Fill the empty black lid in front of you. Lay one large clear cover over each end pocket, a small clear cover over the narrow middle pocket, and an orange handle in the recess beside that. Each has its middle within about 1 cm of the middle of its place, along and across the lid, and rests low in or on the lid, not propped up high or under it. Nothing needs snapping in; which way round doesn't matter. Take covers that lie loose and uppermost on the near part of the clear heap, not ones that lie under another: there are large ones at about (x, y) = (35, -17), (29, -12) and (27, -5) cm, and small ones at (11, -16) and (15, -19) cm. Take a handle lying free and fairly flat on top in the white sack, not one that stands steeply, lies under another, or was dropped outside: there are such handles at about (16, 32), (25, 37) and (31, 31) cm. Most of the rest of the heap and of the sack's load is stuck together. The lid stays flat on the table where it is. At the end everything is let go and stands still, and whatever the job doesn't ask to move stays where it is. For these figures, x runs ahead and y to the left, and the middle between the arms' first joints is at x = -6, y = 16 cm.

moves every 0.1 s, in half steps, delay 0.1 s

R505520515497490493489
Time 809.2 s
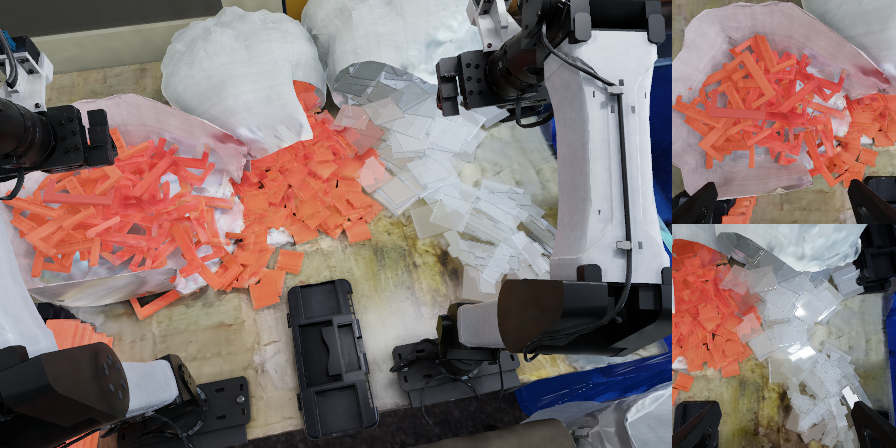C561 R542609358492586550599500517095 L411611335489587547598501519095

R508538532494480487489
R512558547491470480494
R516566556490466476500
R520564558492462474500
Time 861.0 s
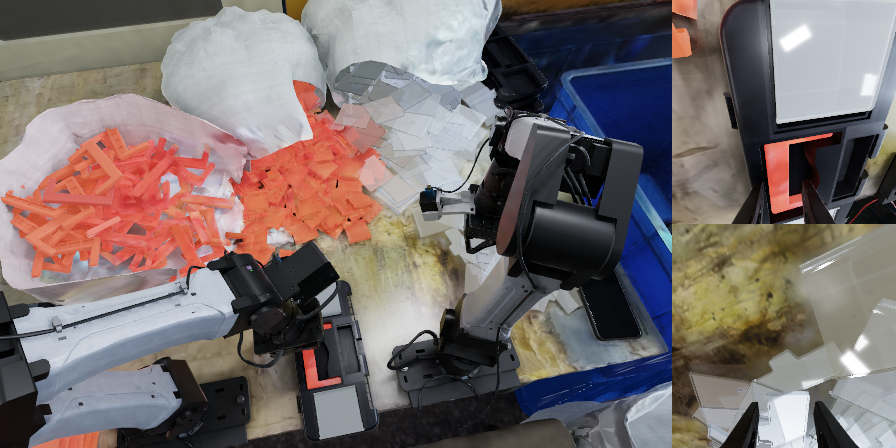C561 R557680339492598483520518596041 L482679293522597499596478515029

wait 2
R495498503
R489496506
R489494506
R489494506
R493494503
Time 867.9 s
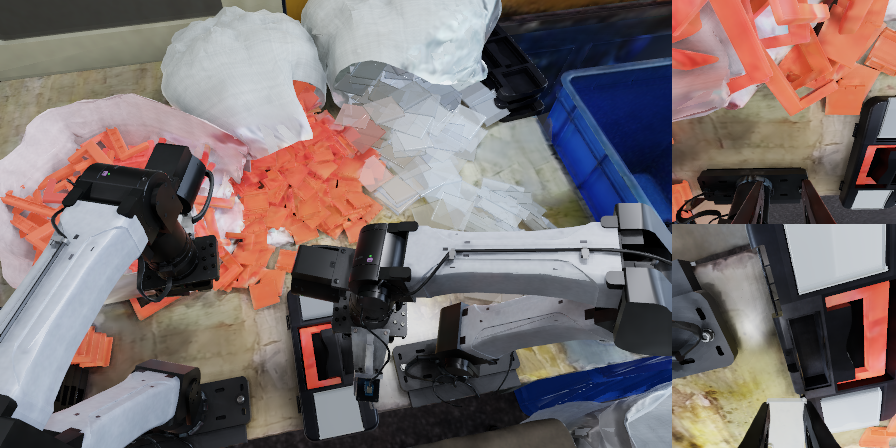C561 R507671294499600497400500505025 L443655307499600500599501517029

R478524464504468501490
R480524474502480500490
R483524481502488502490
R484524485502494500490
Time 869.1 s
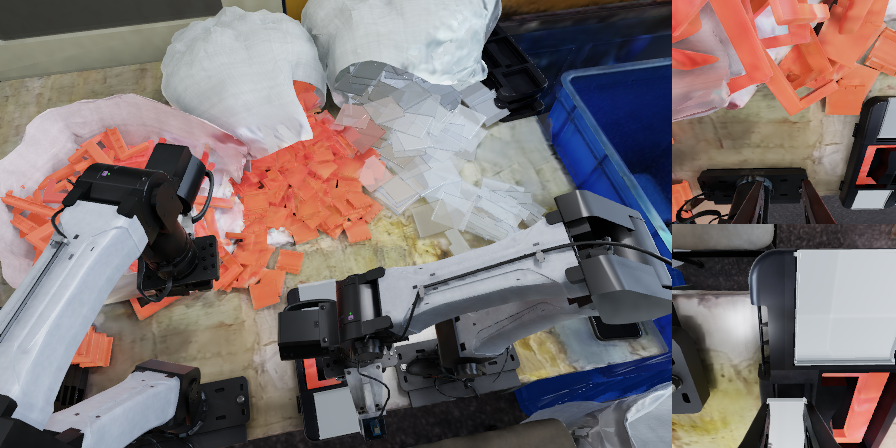C561 R503679285500600499401500483025 L443655307499600500599501517029

R496504497
R496504497
R496504497
R496504497
R496502497
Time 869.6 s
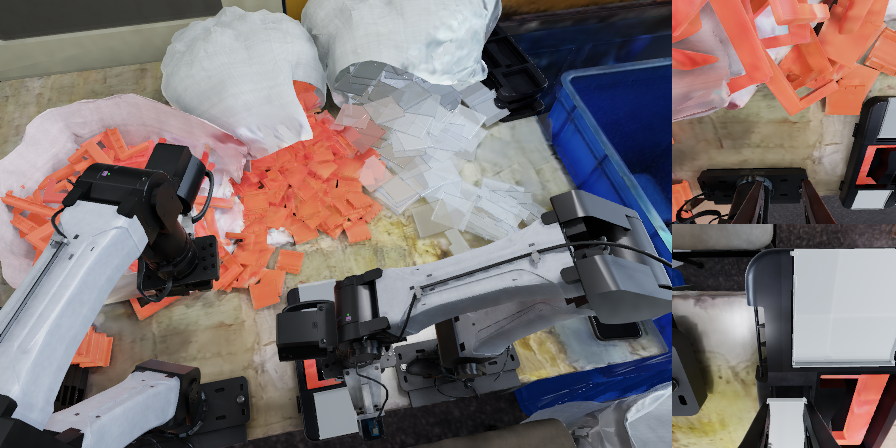C561 R503680285501600499401500483025 L443655307499600500599501517029

hold
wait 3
R499500496
R499498494
R499498496500500500517
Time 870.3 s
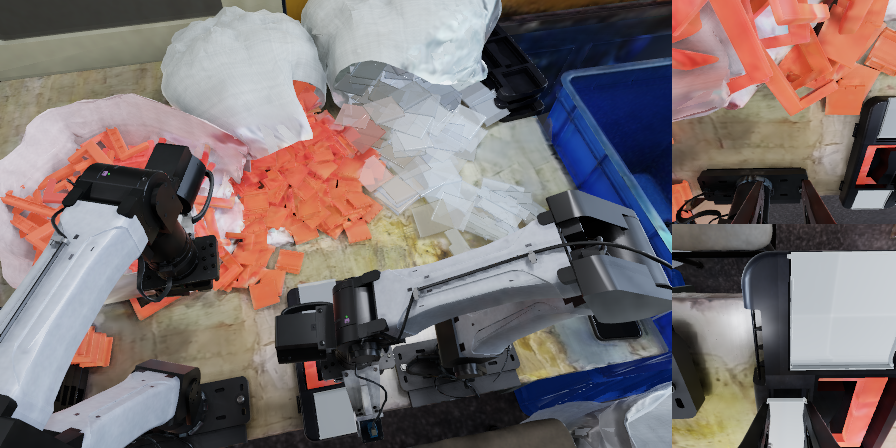C561 R502680284500600499401500483025 L443654307499600500599501517029

R498498498500500502517
R498498500500500502513
hold
hold
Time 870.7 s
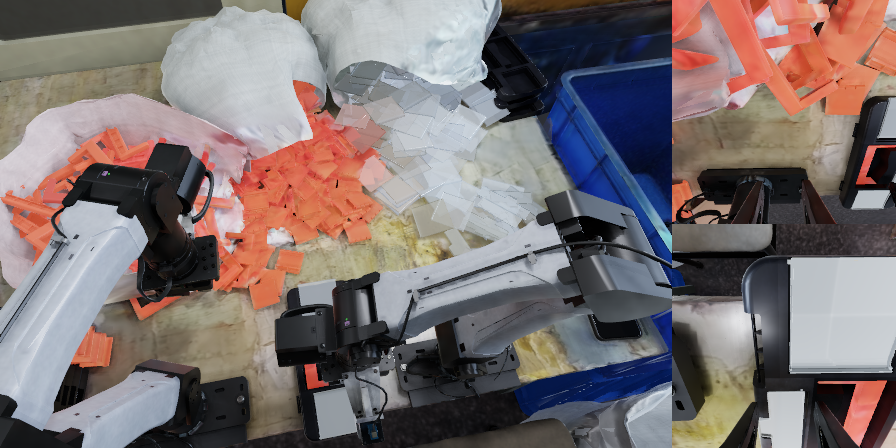C561 R502680284500600499401500483042 L443654307499600500599501517029

hold
R499472504
R499444506
R501420516500506500500
R504410523500512498500
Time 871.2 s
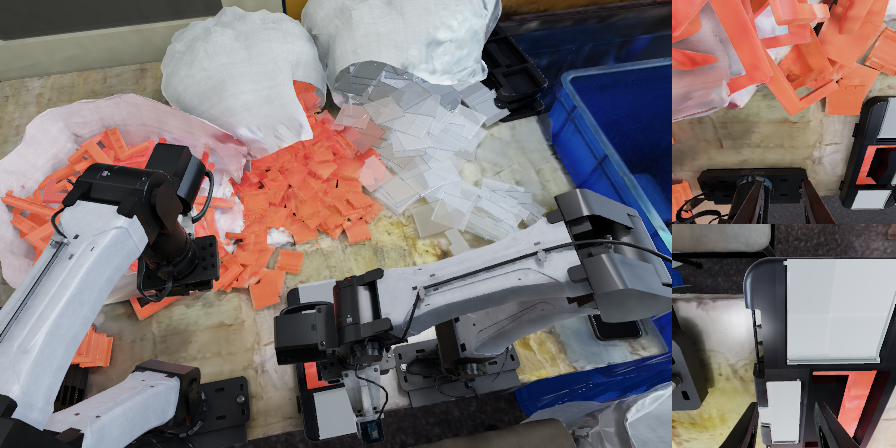C561 R501676284498600499401498483042 L443654307499600500599501517029

R518414536499520494500
R527418541500524490500
R527444529500518490500
R524470512500508490500
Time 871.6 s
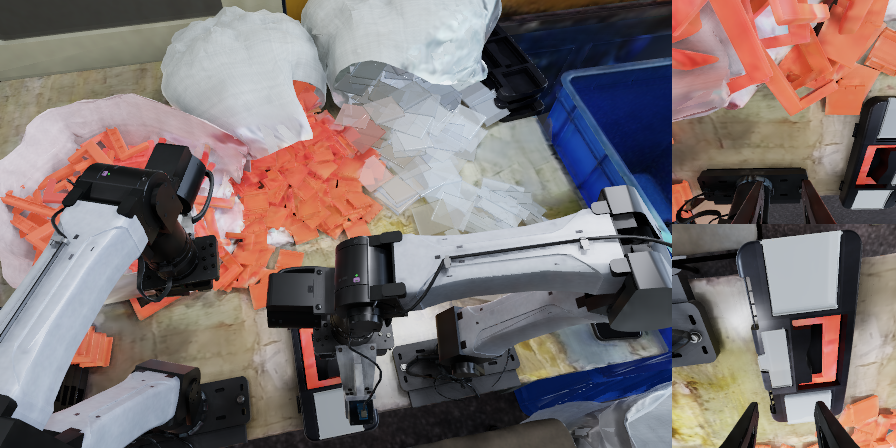C561 R500661290496600500400496496042 L443654307499600500599501517029

R524492504499500492500
R516494503
R509494504
R508494503
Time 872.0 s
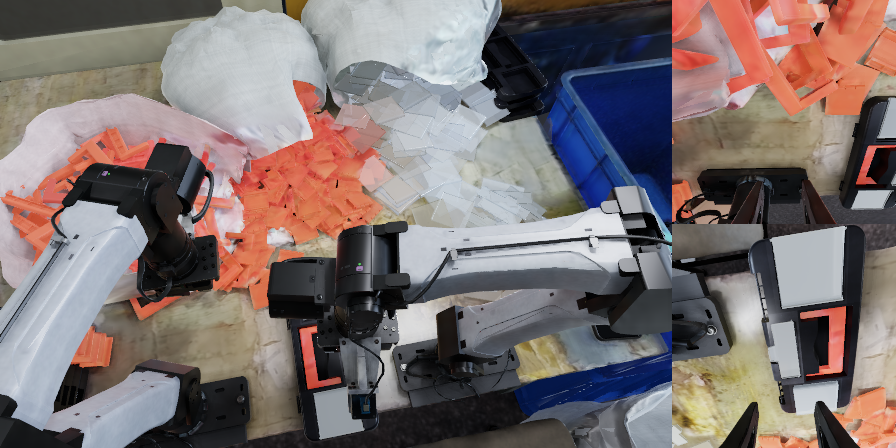C561 R502660290499600499400499496042 L443654307499600500599501517029

R506496503
R502496502
R498496502
R498496502
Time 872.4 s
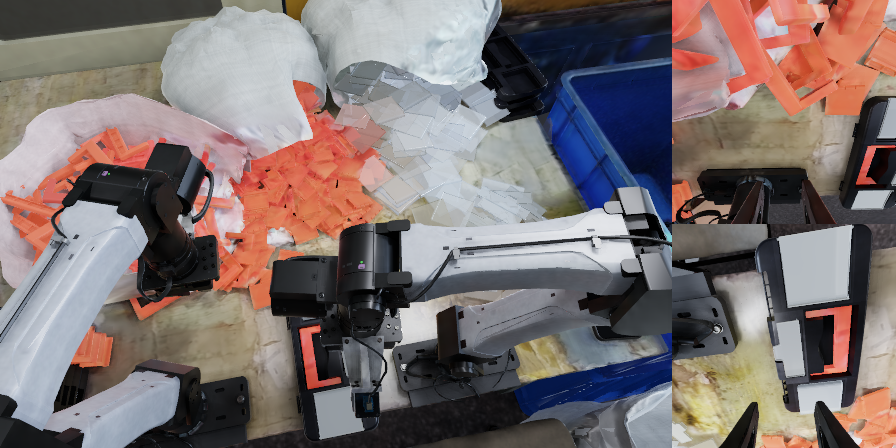C561 R503660290500600499400500496042 L443654307499600500599501517029

R496498499
hold
hold
hold
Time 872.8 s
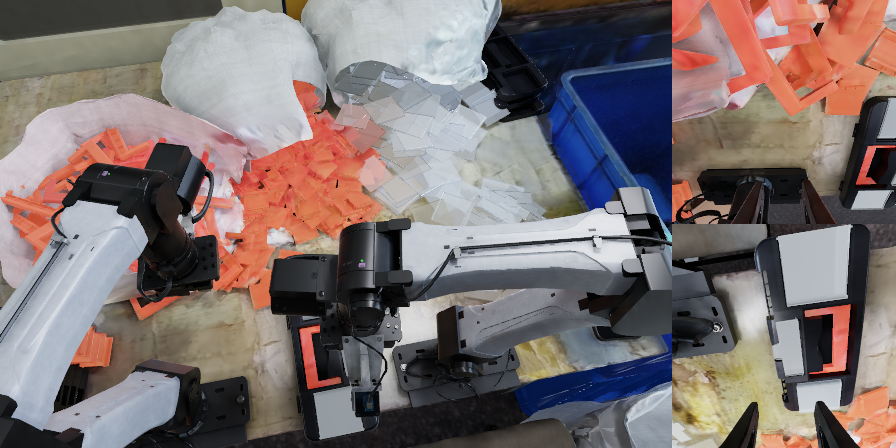C561 R503660290500600499400500496042 L443654307499600500599501517029

hold
hold
hold
hold
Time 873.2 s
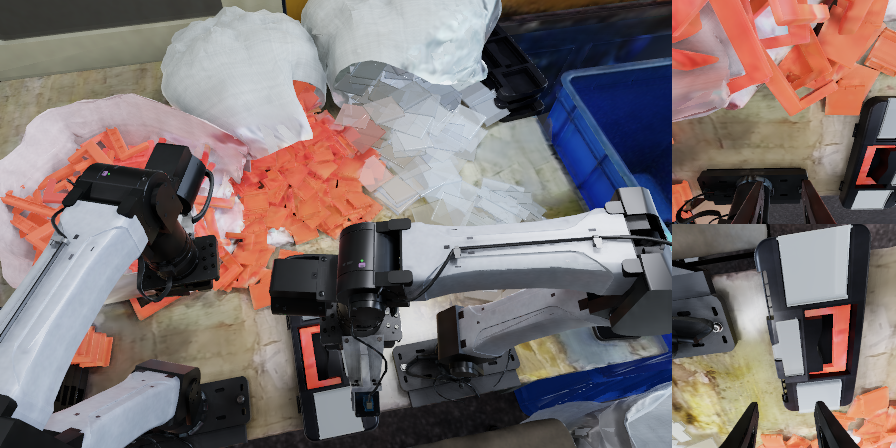C561 R503660290500600499400500496042 L443654307499600500599501517029

hold
hold
hold
hold
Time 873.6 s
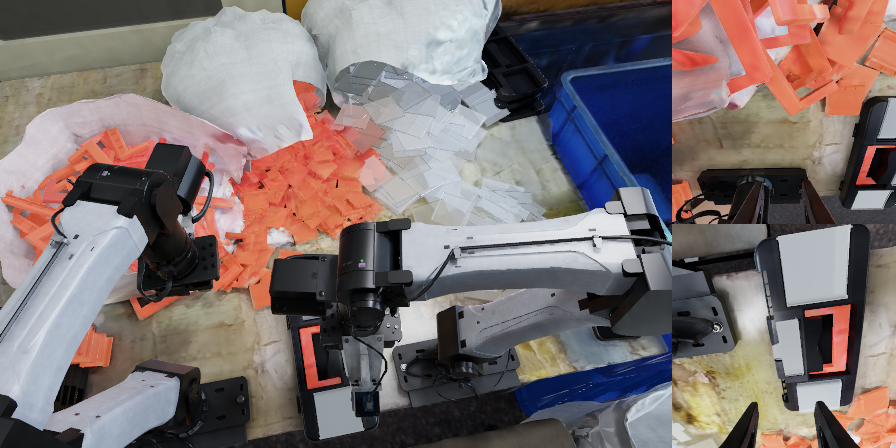C561 R503660290500600499400500496042 L443654307499600500599501517029

hold
hold
hold
hold
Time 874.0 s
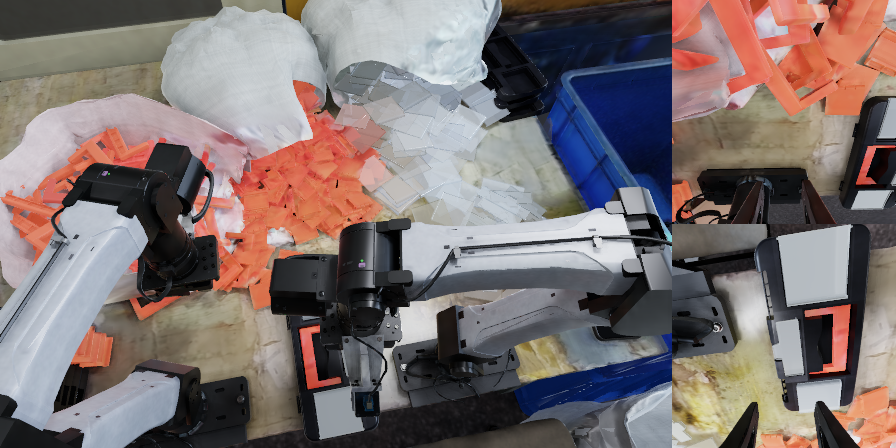C561 R503660290500600499400500496042 L443654307499600500599501517029

done
